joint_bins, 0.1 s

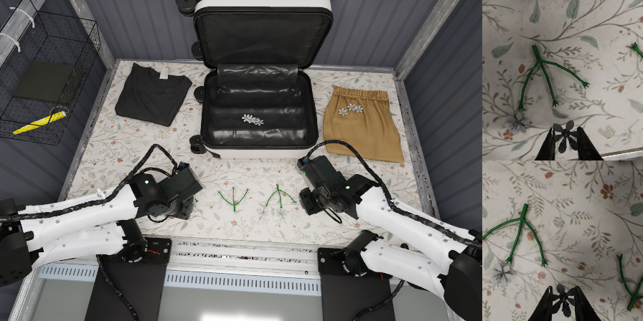R joints 41 60 29 -39 6 11, 171 -180 59, 33 15 -93, 47 -88 2, 21. L joints -54 56 28 -50 -12 -43, 126 188 56, 29 -5 -96, -17 -98 0, 22. Camera -144 1 862, 47 2 -88, 6 -100 0

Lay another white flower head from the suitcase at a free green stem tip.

129 129 126 131 129 130 50 128 128 126 130 128 128 50
